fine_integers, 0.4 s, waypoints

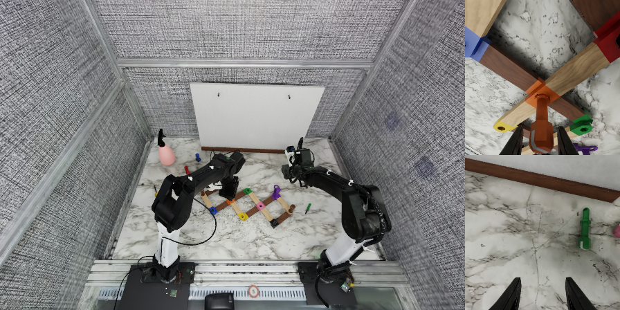R 439 -221 89, 64 12 -76, 20 -98 1, 45. L 299 62 76, -4 -14 -99, 97 -24 -1, 35. Camera -124 59 886, 64 0 -77, 0 -100 0
43866,-22080,8868,-28773,-3014,-10635,4518,29916,6173,7602,24060,18815,-1786,3468

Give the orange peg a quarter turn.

51360,-31876,6844,-29794,4911,-12749,4384,30133,6521,7620,24369,19264,-808,3480
